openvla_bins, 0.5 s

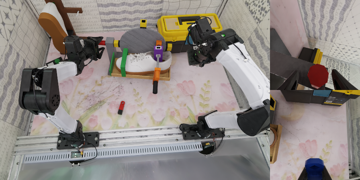R 278 -136 737, 18 1 98, 97 -14 -17, 22. L -178 -246 877, 52 -58 63, 1 -73 -68, 59. Camera 833, -2 -48 -88

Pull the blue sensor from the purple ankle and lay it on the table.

140 163 157 82 123 128 0 118 149 91 133 126 136 167
